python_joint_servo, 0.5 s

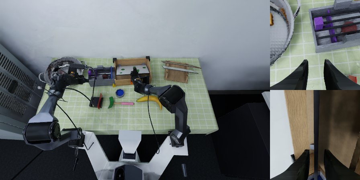R joints 42 113 -59 58 -27 54, 428 -34 91, 82 22 -52, -52 -6 -85, 17. L joints 4 73 -49 -14 38 18, 327 288 183, 56 -7 -83, -12 -99 0, 20. Camera -142 -29 938, 46 -2 -89, 0 -100 2
right.servo_j([0.725, 1.970, -1.025, 1.004, -0.474, 0.949])
right.gripper.move(0.017)
left.servo_j([0.076, 1.269, -0.863, -0.236, 0.657, 0.322])
left.gripper.move(0.020)

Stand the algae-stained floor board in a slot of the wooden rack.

right.servo_j([0.720, 1.969, -1.037, 1.018, -0.452, 0.943])
right.gripper.move(0.018)
